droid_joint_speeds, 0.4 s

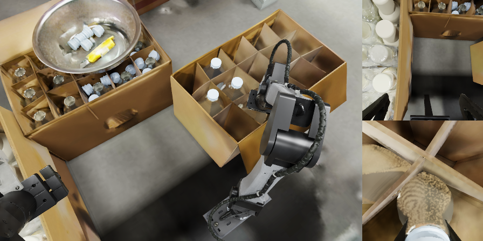R joints -51 106 57 -23 0 0, 238 -463 316, 20 -25 -95, -77 -63 1, 39. L joints 13 77 99 -84 7 10, 274 215 626, 48 -1 -87, 2 -100 2, 93. Camera 58 6 1127, 33 -22 -92, -56 -83 0

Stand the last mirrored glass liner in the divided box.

[0.00, 0.00, 0.01, 0.00, 0.01, 0.00, 0.69, 0.00, 0.00, 0.00, 0.00, 0.00, 0.00, 0.00]
